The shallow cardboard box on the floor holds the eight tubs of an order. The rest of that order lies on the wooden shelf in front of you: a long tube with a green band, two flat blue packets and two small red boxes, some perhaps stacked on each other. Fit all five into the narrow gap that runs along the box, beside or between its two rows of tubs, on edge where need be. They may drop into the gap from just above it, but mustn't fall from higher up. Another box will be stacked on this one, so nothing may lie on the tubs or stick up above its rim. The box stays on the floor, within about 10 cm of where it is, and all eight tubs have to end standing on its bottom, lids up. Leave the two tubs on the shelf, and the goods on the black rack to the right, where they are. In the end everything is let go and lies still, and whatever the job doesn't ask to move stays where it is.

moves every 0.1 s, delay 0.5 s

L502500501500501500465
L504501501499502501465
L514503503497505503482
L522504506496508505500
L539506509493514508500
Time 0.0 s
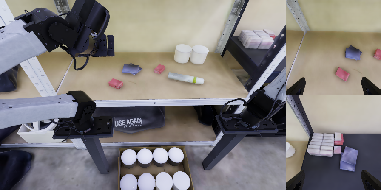C546 R670547408496555583600500505095 L460569373494555583600500507095

L550504511493517508500
L566502512492522509500
L577500513492525509500
L586501512492528510500
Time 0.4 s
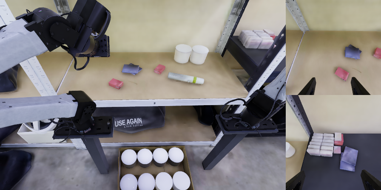C546 R670547408496555583600500505095 L462571374495558581600504504061

L590504510492529510500
L592507507492530510500
L593508505492531510500
L593510504492531509500
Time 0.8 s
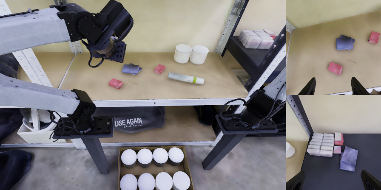C546 R670547408496555583600500505095 L479577376501569572597518482061

L592513503492532510500
L591518501491533511500
L590521500491534511500
L586524502490536511500
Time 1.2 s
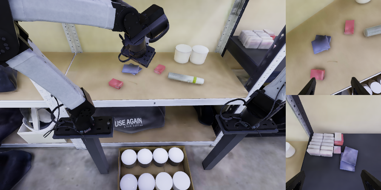C546 R670547408496555583600500505095 L505584379507579560583528453061

L580526502489538512500
L560522510487541511500
L543518517485543510500
L514513524483543506500
